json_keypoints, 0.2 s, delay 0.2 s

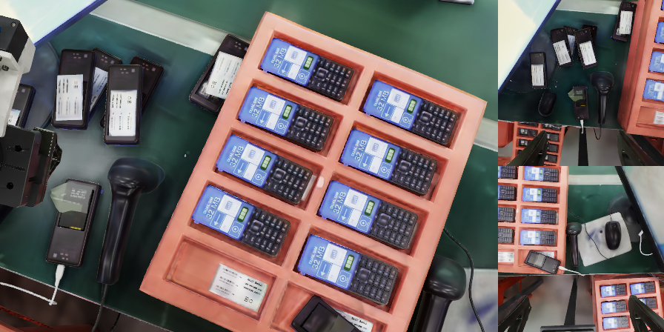R 277 -248 322, 48 -2 -88, -2 -100 1, 93. L 357 235 251, 34 3 -94, 9 -100 0, 66. Camera 282 -24 815, 23 8 -97, 34 -94 0
{"right": {"points": [219.6, -245.5, 427.2, 277.7, -191.2, 321.0, 275.8, -304.3, 322.4]}, "left": {"points": [315.7, 231.1, 363.7, 360.7, 192.0, 251.0, 353.3, 277.9, 251.3]}}

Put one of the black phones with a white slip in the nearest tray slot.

{"left": {"points": [380.5, 226.5, 324.8, 426.9, 192.6, 211.0, 408.5, 276.8, 211.0]}}
